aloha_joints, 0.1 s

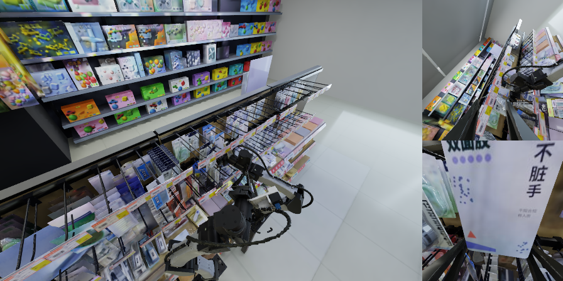R joints 15 57 63 -5 8 0, 346 -158 425, 99 13 2, 13 -99 -1, 90. L joints -128 69 121 -32 -68 78, 26 12 637, 51 -85 13, -38 -36 -86, 45. Camera -133 322 1082, 58 -51 -64, -66 -75 0
[-2.240, 1.198, 2.113, -0.564, -1.189, 1.365, 0.48, 0.267, 0.992, 1.096, -0.087, 0.136, 0.005, 0.96]

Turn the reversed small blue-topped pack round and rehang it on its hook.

[-2.240, 1.198, 2.113, -0.564, -1.189, 1.365, 0.48, 0.271, 0.983, 1.093, -0.053, 0.150, 0.009, 0.95]
